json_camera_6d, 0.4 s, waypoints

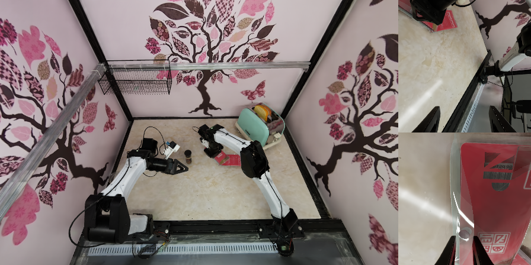R 92 145 991, 9 60 80, 77 -54 32, 20. L -76 171 750, 89 25 38, 43 -20 -88, 57. Camera 881, -1 -64 -76
{"right": {"position": [0.092, 0.145, 0.991], "rotation": [-0.627, -0.588, 0.511, 0.774, -0.544, 0.324], "gripper": 0.020}, "left": {"position": [-0.076, 0.171, 0.750], "rotation": [0.143, -0.948, 0.284, 0.432, -0.198, -0.880], "gripper": 0.057}}

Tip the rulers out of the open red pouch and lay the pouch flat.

{"right": {"position": [0.092, 0.115, 0.953], "rotation": [-0.627, -0.578, 0.522, 0.774, -0.540, 0.331], "gripper": 0.013}, "left": {"position": [-0.076, 0.171, 0.750], "rotation": [0.143, -0.948, 0.283, 0.432, -0.198, -0.880], "gripper": 0.056}}
